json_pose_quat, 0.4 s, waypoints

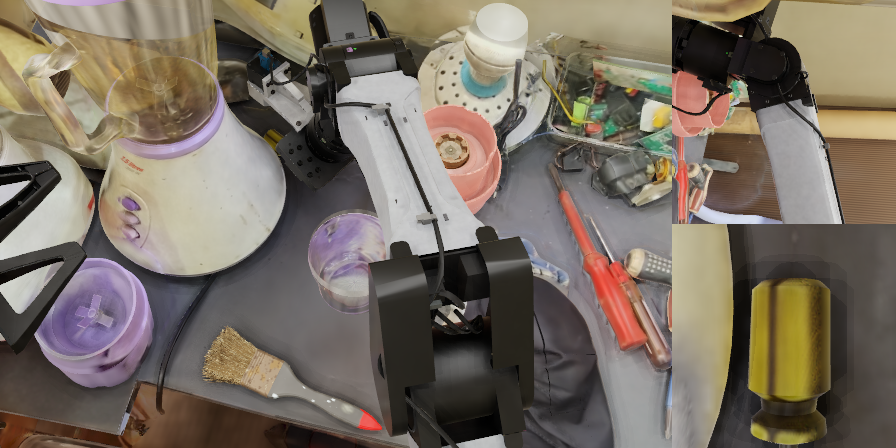R 523 89 18, 18 34 -92, 82 -57 -5, 6. L 283 205 298, 77 -61 -18, 10 -16 98, 94. Camera 123 -1 666, 45 6 -89, 14 -99 0
{"right": {"position": [0.523, 0.089, 0.018], "rotation": [0.113, -0.873, -0.447, -0.160], "gripper": 0.006}, "left": {"position": [0.283, 0.205, 0.298], "rotation": [0.566, 0.703, 0.312, 0.297], "gripper": 0.094}}

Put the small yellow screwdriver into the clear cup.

{"right": {"position": [0.528, 0.089, 0.030], "rotation": [0.111, -0.869, -0.449, -0.175], "gripper": 0.000}, "left": {"gripper": 0.095}}
